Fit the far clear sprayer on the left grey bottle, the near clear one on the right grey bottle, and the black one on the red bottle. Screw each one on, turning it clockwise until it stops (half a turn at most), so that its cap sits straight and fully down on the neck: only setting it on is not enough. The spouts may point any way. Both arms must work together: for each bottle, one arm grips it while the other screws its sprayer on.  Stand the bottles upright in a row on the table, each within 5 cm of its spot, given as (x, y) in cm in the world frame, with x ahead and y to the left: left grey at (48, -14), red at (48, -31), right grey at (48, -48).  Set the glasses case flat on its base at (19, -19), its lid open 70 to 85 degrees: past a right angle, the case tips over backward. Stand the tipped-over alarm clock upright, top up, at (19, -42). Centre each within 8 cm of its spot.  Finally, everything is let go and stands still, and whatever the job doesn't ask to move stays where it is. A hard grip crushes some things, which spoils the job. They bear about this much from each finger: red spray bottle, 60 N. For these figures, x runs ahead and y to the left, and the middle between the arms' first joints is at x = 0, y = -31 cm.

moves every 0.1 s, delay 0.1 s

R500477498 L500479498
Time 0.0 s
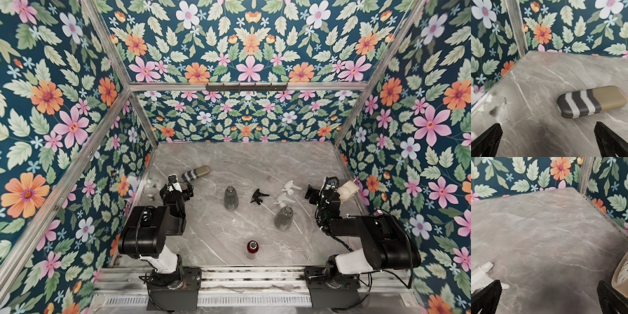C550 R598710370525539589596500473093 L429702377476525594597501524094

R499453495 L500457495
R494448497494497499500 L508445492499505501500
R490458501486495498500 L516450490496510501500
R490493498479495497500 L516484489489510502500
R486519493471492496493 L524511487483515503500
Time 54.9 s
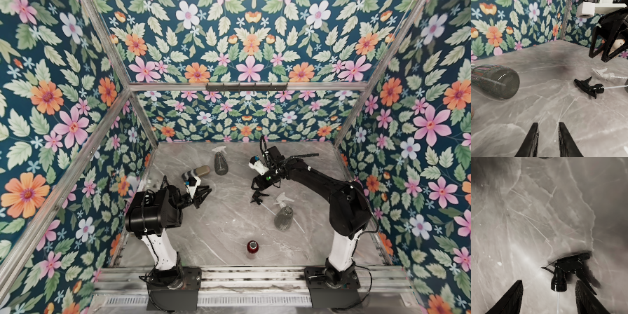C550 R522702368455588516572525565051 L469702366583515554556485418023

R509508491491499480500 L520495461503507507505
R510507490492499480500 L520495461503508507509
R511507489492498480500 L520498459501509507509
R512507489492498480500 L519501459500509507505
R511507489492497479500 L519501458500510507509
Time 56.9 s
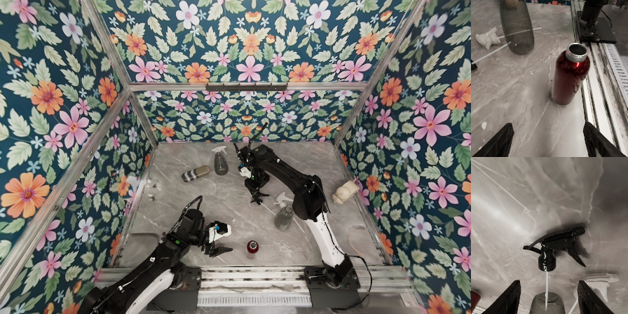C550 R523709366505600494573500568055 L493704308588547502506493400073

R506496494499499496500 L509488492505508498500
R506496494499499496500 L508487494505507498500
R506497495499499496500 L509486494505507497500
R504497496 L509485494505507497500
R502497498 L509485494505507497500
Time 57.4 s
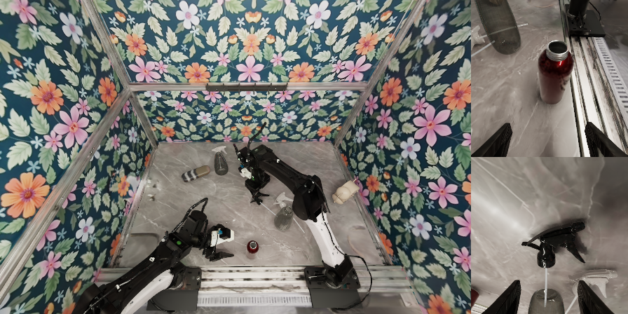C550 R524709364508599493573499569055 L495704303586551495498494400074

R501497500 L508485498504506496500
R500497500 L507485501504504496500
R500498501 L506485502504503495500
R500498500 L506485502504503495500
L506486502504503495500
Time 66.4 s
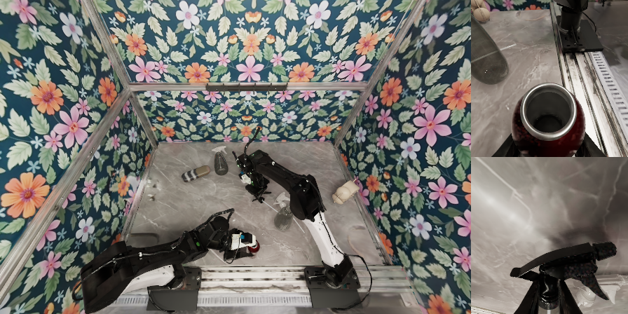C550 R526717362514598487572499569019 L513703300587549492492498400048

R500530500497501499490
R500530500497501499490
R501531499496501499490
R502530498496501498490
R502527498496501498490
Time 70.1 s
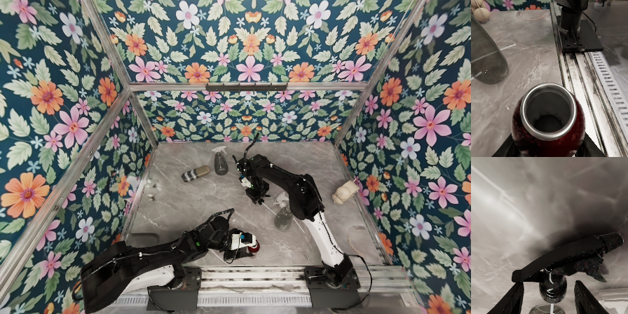C550 R528725359517597484572499569049 L513703300587548492492498400048

R502524502
R502523503
R502520502
R503520502
R503523502
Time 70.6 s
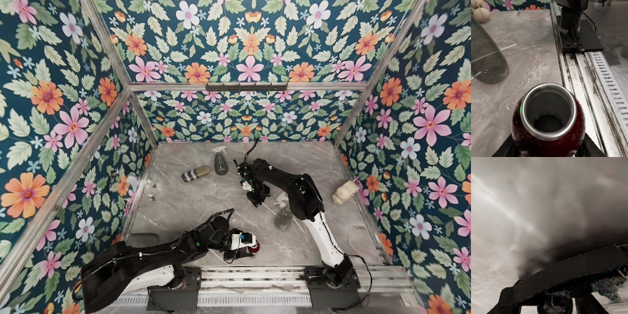C550 R528728359516598485572499569049 L513703300587548492492498400048

R503526502
R503527501
R503525502
R503524502
R503524501
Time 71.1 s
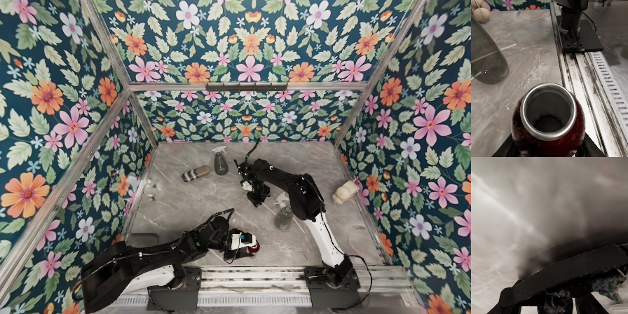C550 R528728359515598485572499569049 L513703300587548492492498400048

R503524502
R503524502
R503524502
R503524501
R503524501
R503524502
R503524502
R504521502
R505518503
R505518503498500500492
R506517503498500500492
R505505504498500499484
R504492504498500499484
R502480504498500499484
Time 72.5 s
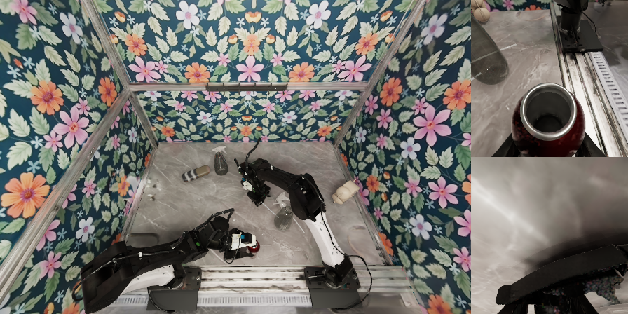C550 R528727360514598486572499569031 L513703300587548492492498400048

R503472503498500499484
R506483499497500498492
R508494496496500497492
R508502495495500497492
R506504498497500498490
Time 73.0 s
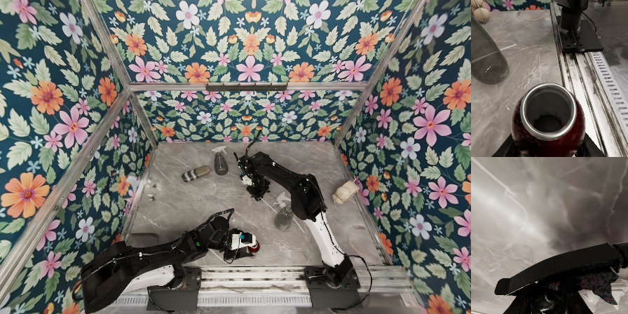C550 R527719361514598486572499569031 L513703300587548492492498400048

R505505500
R505506500
R504506500
R504506500
R504506500
R504506500
R505506500
R504506500
R504506500
R503506499
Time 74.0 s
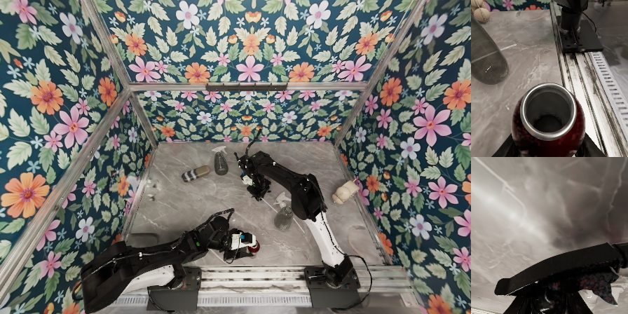C550 R528718361514598486573499569031 L513703300587548492492498400048

R503506499
R503506499
R503506499
R503506499
R503506499
R502506499
R502506498
R501506498
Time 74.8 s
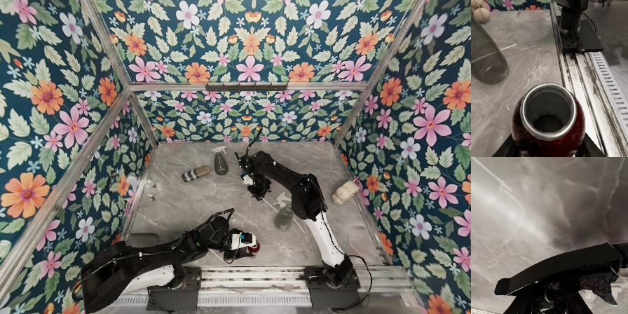C550 R528718361514598486573500569031 L513703300587548492492498400048

R501506498
R501505499
R501505499
R503498503497501506490
R505491508496502513490
R506484512496503520490
R503476515498503525490
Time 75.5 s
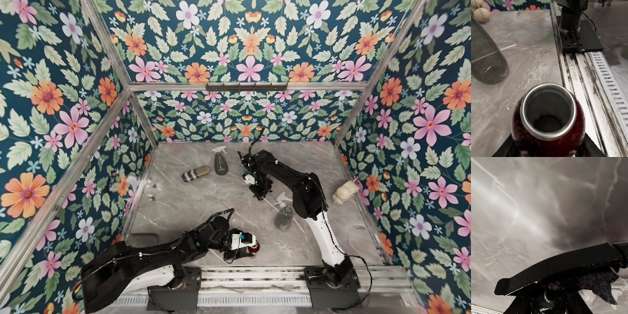C550 R531719362510598481574505567031 L513703300587548492492498400048

R496467514502501529490
R490462514505499531490
R487462511506497531490
R486464512507496531490
R486468510507496528490 L503500514
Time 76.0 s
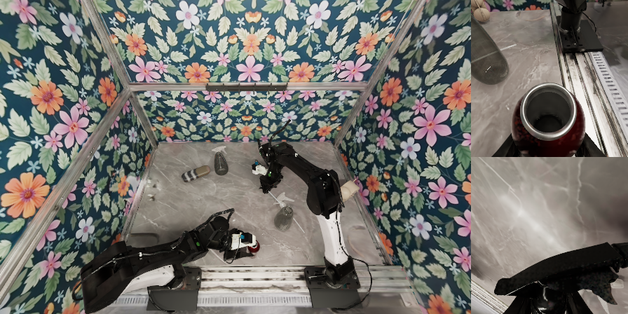C550 R535710367481596481572527564031 L513703300587548492492498400048

R487471510507496525490 L506500529
R487471509508496523490 L509499542
R487476507507497518490 L508497531
R488475507508497518490 L508496527502505498490
R489474509509497519490 L508498528501506498490
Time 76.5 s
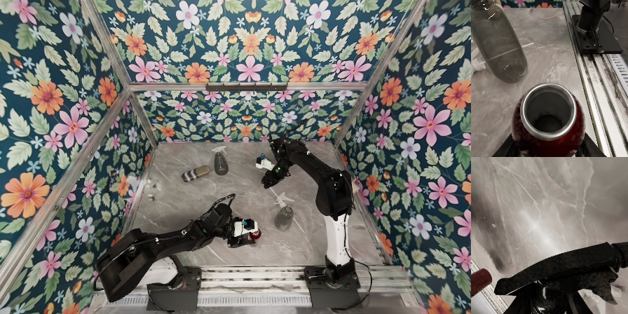C550 R535703369461591484564539567031 L516703312587549494495497400048

R490472509510497520490 L508500538500505499490
R491475509509497517490 L505501526500504500490
R490473509510497517490 L505502523499505501490
R489473509510496518490 L504505524498505502490
R491471509511496520490 L505507535497504502490
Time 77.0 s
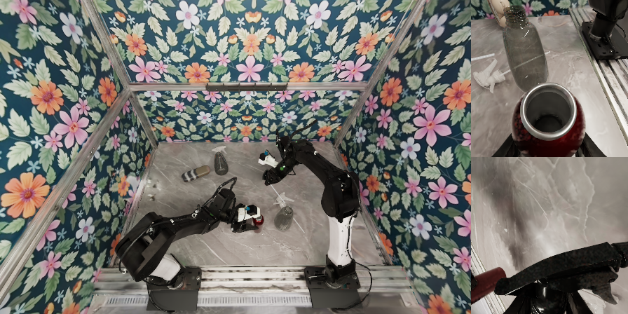C550 R536699370448585489556544570031 L521701326588547493492499400048

R491473508510497517490 L501509524497503502490
R491472508511496517490 L501509522496504502490
R490470508512495518490 L503509523496504503490
R491469508512495519490 L505508533495504503490
R492472508511496516490 L502508524496503503490
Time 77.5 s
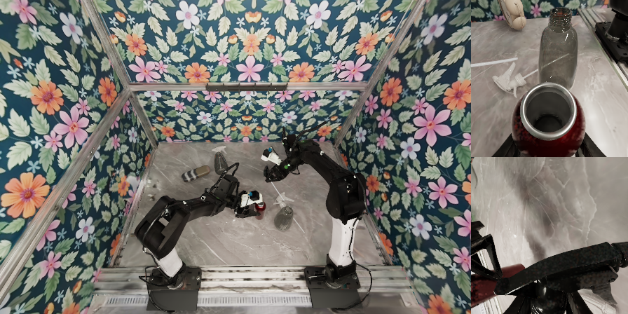C550 R536694372437577493548546574031 L524700341588546491490500400048

R492472508512496516490 L500510522495503503490
R491471507513495517490 L501512522494504503490
R493468507514495519490 L503512532494503503490
R493471507512496516490 L500511523494503503490
R493470508513496516490 L500511520494503503490
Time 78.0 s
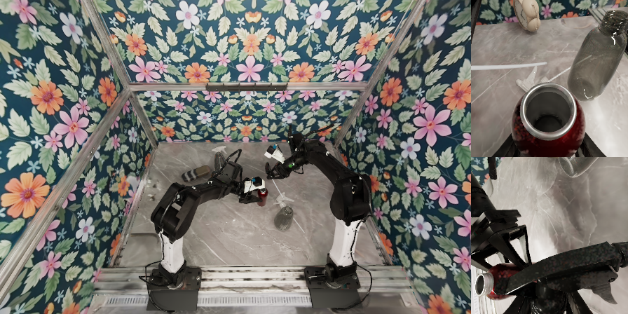C550 R537689374427568497539546580031 L528700359588547491489502401048

R492469507514495517490 L501512521493503503490
R493468507514494518490 L504512531493503503490
R494470506513495515490 L500513522493502503490
R494469506514495516490 L499515521492503503490
R494467506515494517490 L500516521491503503490
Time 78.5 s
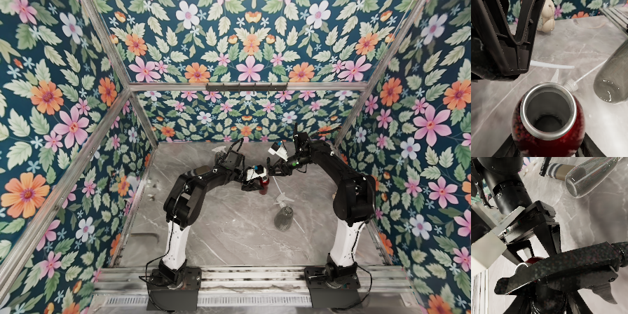C550 R537685376420560500532543584031 L531700371588547490488502401048

R494465506516494518490 L503516529492503503490
R493461504517492521490 L500524522493502503490
R490457502519490523490 L497531509493502503490
R493455504522490523490 L495537496491502503490
R496454506524490524490 L495538492492502503490
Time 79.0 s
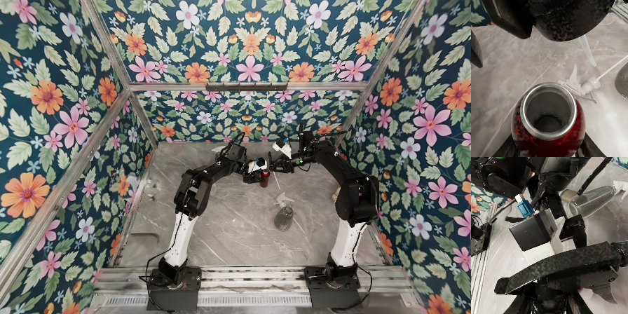C550 R537679379411546504522535591031 L534703382587547488486501401048

R498453506525490523490 L495527493493501502490
R498453505525489523490 L496517493495501501490
R498455505525489523490 L496510493495501501531
R499456506526489523490 L495508493495501501531
R490467506521491519490 L495507492494501501521
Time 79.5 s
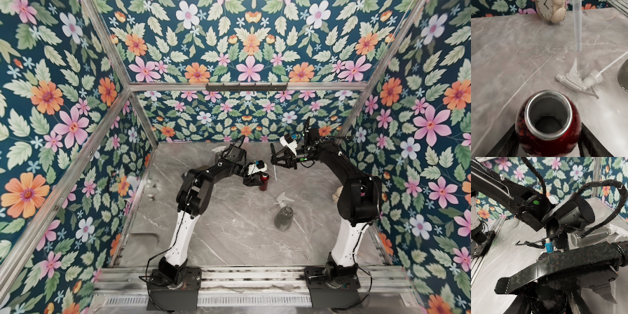C550 R538670382403525504509518598031 L534708382587548487486499401067

R481479504517492514490 L495506493494501501500
R473489501510494509490 L495508493494501495500
R468488498509495507490 L496510493493501489500
R473483497508496506490 L495511493493501489500
R480486498508497505490 L496510495493501485500
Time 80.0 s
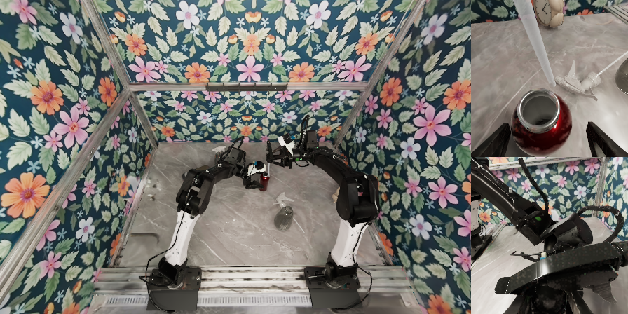C550 R532670384401515502503508600031 L534708381589542486485499401077

R487487500508498504490 L498508497494501483500
R490489499508499503490 L499510496493501486500
R491489498507499503490 L498513496492501484500
R493487498506499502490 L499512497493501482500
R495485498506499502490 L498513496493501479500
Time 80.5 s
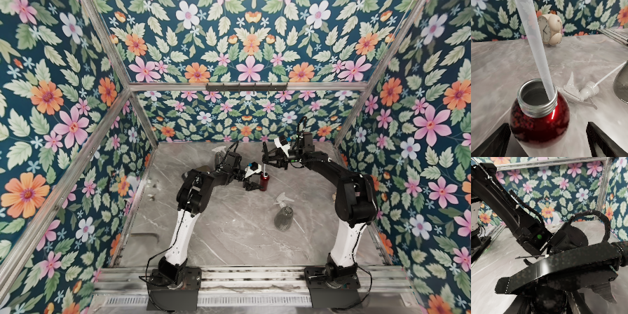C550 R529672384401512501502507600031 L534709381596524484484499401077

R495484498506499502490 L497512497493501478500
R495485498506499502490 L496506497494501483500
R495485498506499502490 L495498497496501489500
R495485497506499502490 L496488498499500494500
R495486497506498502490 L496486501
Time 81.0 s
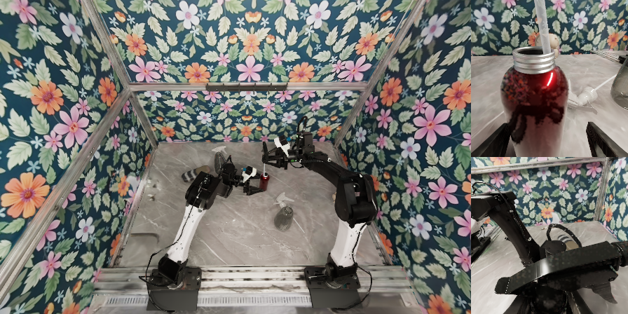C550 R529671384401512501502507600031 L534713380598502482482496402077

R495486497506498502490 L497491502
R495486497506498502490 L497491502497499500500
R495486497506498502490 L497492502497498501492
R495486497506498502490 L497493503497498501492
R495486497506498502490 L497493503498498501484
